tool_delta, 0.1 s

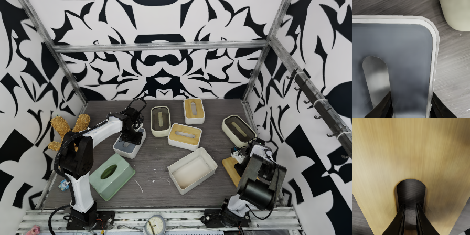R 328 874 333, -1 100 -2, 93 2 36, 19. L -243 839 509, 6 99 13, 94 -1 -34, 50. Camera 888, -1 77 63, 100 1 0

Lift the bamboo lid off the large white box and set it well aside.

R503504498499501501512 L501499502501500500489
